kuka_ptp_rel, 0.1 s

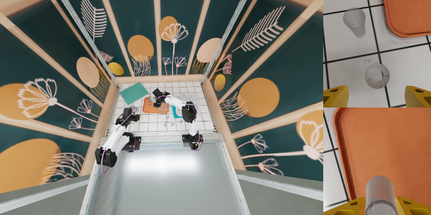R joints 46 116 99 -46 -10 -30, 338 55 123, 20 42 -88, 96 -26 9, 25. L joints -11 45 30 -38 1 0, 225 257 104, 59 -13 -79, -21 -98 1, 51. Camera -167 -11 946, 49 0 -87, -3 -100 -2

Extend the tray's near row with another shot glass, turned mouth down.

R: PTP_REL {A1 0.07, A2 -0.03, A3 0.01, A4 -0.05, A5 0.25, A6 0.01}
R: GRIP(10.9)
L: PTP_REL {A1 0.02, A2 -0.10, A3 0.01, A4 -0.04, A5 0.01, A6 0.00}
L: GRIP(52.3)
